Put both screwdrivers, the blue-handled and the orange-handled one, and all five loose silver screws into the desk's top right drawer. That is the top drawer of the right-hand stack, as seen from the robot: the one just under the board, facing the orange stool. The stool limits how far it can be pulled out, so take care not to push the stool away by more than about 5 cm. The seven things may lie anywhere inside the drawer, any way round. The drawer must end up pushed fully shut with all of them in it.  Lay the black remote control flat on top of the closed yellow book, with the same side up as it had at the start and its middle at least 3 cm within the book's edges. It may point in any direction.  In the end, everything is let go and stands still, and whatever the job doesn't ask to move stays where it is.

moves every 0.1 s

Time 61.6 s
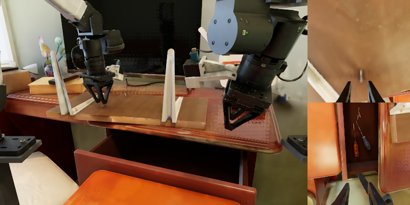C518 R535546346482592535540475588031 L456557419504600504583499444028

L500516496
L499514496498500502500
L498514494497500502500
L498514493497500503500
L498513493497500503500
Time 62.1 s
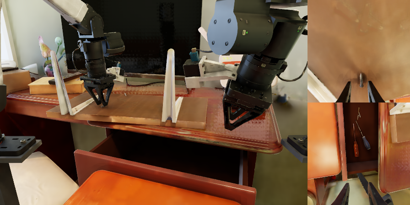C518 R535546346482592535540475588031 L456559419504600504583499444028

L498508495498500502500
L499503498
L498502499
L499502498
L499502498
L499502498
L499502499
L499502499
L499502498
L499502498
L499502499
L499502499
L499504499499500500489
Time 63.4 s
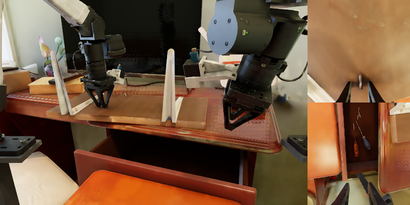C518 R535546346482592535540475588031 L456560419503600504583500444026

L499506499499501500489
L499504498499501500476
L499504497498501500482
L499501496498501500495
L499499496498501500495
L502479495500503499495
L504459495501504497495
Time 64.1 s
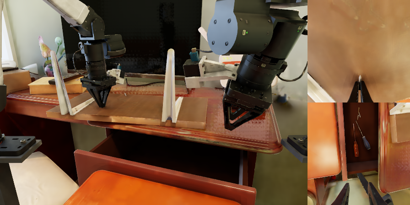C518 R535546346482592535540475588031 L456560418502600504583500444006

L511448484502514494495
L520441476504525491495
L527452458505540489495
L531466446505551489495
L532475439507558489495
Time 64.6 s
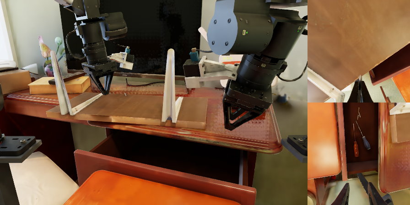C518 R535546346482592535540475588031 L463546404512599506555499416006

L531479437510560487495
L539483445514560484495
L548486453518559481495
L558503465516551482495
L562517473514544484495
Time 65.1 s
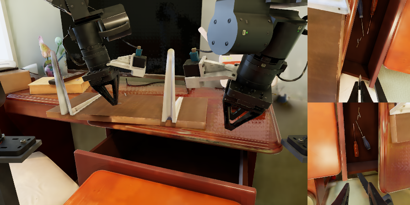C518 R535546346482592535540475588031 L475547381528596504485509402006

L552525485510531489495
L540528492506521492495
L528512498504512492495
L521497500503507492495
L517489501502505492495
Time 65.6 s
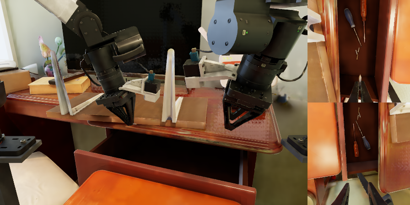C518 R535546346482592535540475588031 L484558378531595503466515407006

L514488501501503493495
L511489501501503495495
L510490500500503495495
L509490500500502496495
L509490500500502496495
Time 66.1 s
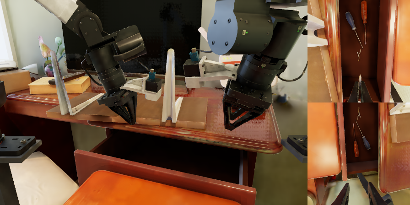C518 R535546346482592535540475588031 L485558378533594503464516408006

L508491499500501496495
L506492500500500497495
L503495500
L502495500
L501497500
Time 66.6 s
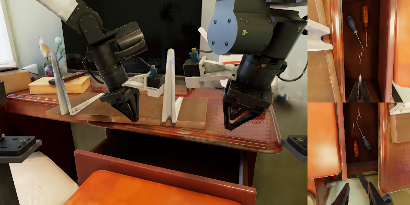C518 R535546346482592535540475588031 L487556378536593503464517409006

hold
hold
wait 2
L503513501500500499495
L506525502500500497495
L505545502500500497495
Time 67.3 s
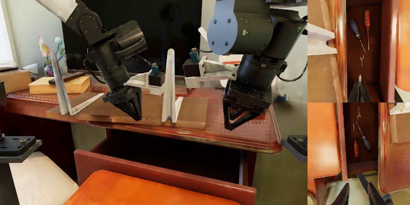C518 R535546346482592535540475588031 L489557379540592504464520409006

L500565500
L498572499
L501567499
L505556504
L506550507501501497495
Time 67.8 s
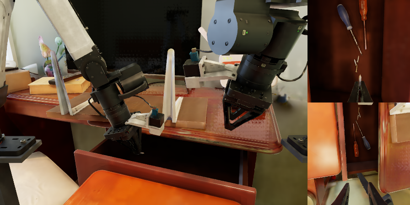C518 R535546346482592535540475588031 L487580378537593503463517409006

L507545511503501497495
L505544515504500497495
L503546516507499497495
L502547516510499496495
L498545514512500497495
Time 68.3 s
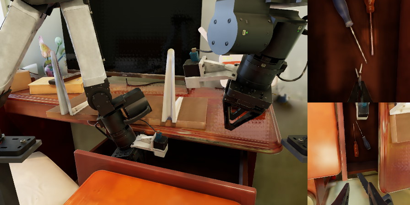C518 R535546346482592535540475588031 L491598382540591507464522409006

L494542512512500499495
L492528509509500500495
L492516507507499500495
L493508504505500501495
L491509502503500502495
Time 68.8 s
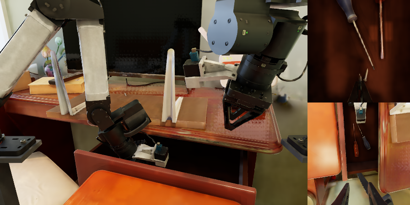C518 R535546346482592535540475588031 L492605384544589513466530411006

L487511501502500504495
L486511501502500504495
L486511500502500504495
L489509499501500504495
L495504500
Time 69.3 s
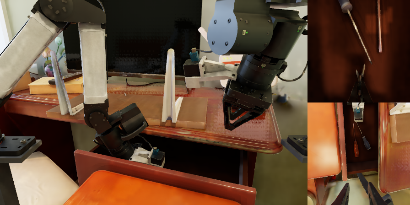C518 R535546346482592535540475588031 L489607385541590515465531412006

hold
hold
hold
L500500499500500500514
L500499499500500500511
L497490492495500501508
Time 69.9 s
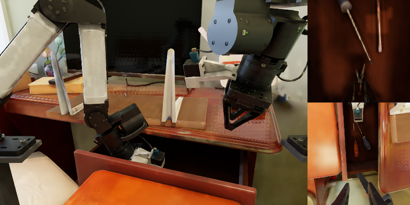C518 R535546346482592535540475588031 L489607384541590515464531412017

L494481485491500503500
L494460483489500504500
L498441482487499502500
L498430486489499501500
L493430487490499503500
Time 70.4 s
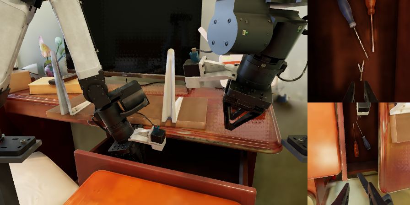C518 R535546346482592535540475588031 L490588381541591508464524410017

L489433489492499505500
L489432491494499506500
L482432495494496505500
L474432498494492504500
L460439508492482505500
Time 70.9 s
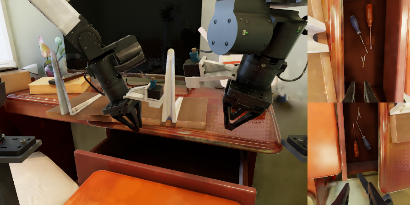C518 R535546346482592535540475588031 L487561380540591507466522408017

L452445518491473505500
L457456536488462506509
L465465546485455507509
L476477557483449507509
L482487561482445507500
